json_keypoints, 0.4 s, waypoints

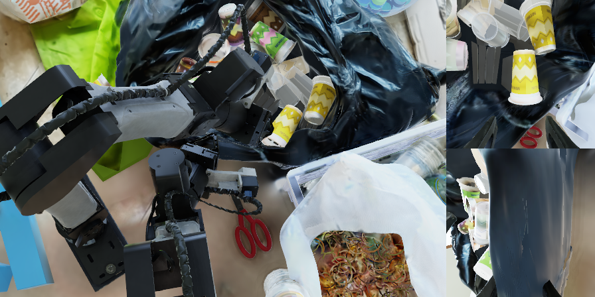R 259 216 101, 68 46 -57, -41 -41 -81, 34. L 341 191 162, 48 -20 -85, 37 -83 41, 52. Camera 147 2 1049, 13 20 -97, 84 -54 0
{"right": {"points": [177.7, 160.7, 170.2, 270.1, 227.0, 123.2, 247.7, 205.0, 79.3]}, "left": {"points": [283.0, 215.5, 264.3, 354.0, 160.9, 176.8, 327.2, 221.0, 147.2]}}

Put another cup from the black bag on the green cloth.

{"right": {"points": [177.8, 160.7, 170.4, 269.5, 226.4, 122.2, 248.3, 205.7, 80.7]}, "left": {"points": [301.1, 215.5, 259.8, 381.9, 166.5, 177.2, 354.5, 227.2, 146.9]}}
